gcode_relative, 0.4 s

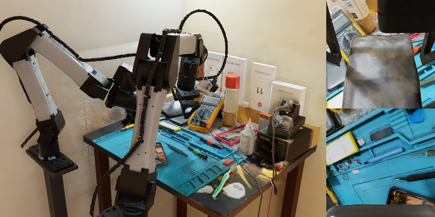R 381 8 149, 13 31 -94, -36 -87 -33, 93. L 319 33 147, 88 -19 -43, -36 -87 -34, 70. Camera -397 -781 592, 61 70 -38, 75 -66 0

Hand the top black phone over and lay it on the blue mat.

T1 G91 G1 X-0.7 Y-0.7 Z-0.2 A0.1 B-0.1 C0.2 S93.2
T2 G91 G1 X0.0 Y0.0 Z0.0 A0.0 B0.0 C0.0 S57.9
